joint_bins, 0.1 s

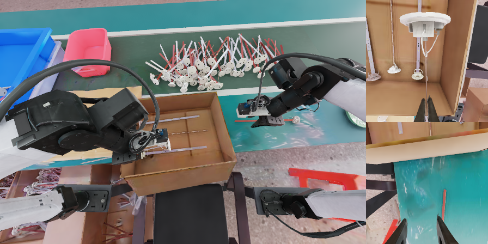R joints 18 99 83 -73 -15 -74, 289 -258 150, -5 26 -96, 100 6 -4, 35. L joints -53 92 86 -78 9 26, 168 140 192, -5 -19 -98, -98 -20 9, 2. Camera 96 1 613, 37 1 -93, 1 -100 -1

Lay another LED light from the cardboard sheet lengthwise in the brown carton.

118 128 125 129 128 120 101 122 140 142 126 127 121 0
